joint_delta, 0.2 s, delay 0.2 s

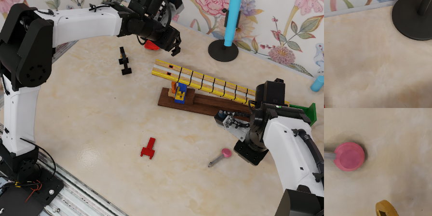R joints 22 105 76 -47 2 -61, 367 -170 67, 24 5 -97, 96 -15 23, 27. L joints -10 119 95 -20 3 1, 560 196 133, 70 -17 -69, -23 -97 0, 63. Camera -7 -140 714, 46 30 -83, 54 -84 -1

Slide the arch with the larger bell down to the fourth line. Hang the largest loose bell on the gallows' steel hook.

R426481502533312437473 L518457581339597585460
